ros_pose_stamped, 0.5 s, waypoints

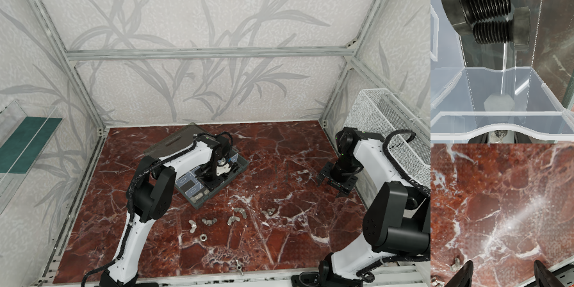R 266 -373 123, -1 1 -100, -70 -72 0, 59. L 351 41 26, -1 0 -100, -76 -65 1, 23. Camera -120 36 816, 67 -3 -74, -5 -100 0
right_pose: {position: {x: 0.2660, y: -0.3734, z: 0.1229}, orientation: {x: -0.926, y: 0.377, z: 0.008, w: 0.004}}
right_gripper: {position: 0.0588}
left_pose: {position: {x: 0.3508, y: 0.0406, z: 0.0262}, orientation: {x: 0.908, y: -0.419, z: -0.005, w: 0.001}}
left_gripper: {position: 0.0226}

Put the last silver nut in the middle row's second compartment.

right_gripper: {position: 0.0599}
left_pose: {position: {x: 0.3428, y: 0.0414, z: 0.0881}, orientation: {x: 0.906, y: -0.423, z: -0.005, w: 0.001}}
left_gripper: {position: 0.0217}
